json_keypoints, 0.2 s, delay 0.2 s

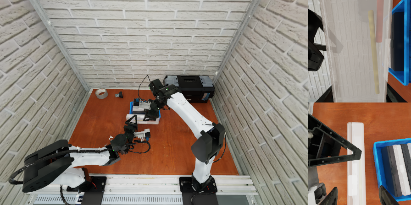R 313 -9 234, -1 56 -83, 100 0 -1, 59. L 304 50 195, 97 -24 -3, -2 5 -100, 68. Camera -48 -57 800, 63 0 -78, 0 -100 1
{"right": {"points": [313.9, -76.7, 332.8, 273.1, -9.2, 234.0, 352.3, -9.2, 233.2]}, "left": {"points": [187.5, 79.4, 198.6, 303.0, 52.7, 150.7, 304.8, 48.1, 238.7]}}

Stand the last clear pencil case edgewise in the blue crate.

{"right": {"points": [312.0, -77.1, 333.2, 271.2, -9.4, 234.4, 351.2, -9.6, 233.7]}, "left": {"points": [187.8, 77.9, 205.4, 303.9, 47.7, 181.9, 303.9, 47.5, 228.7]}}
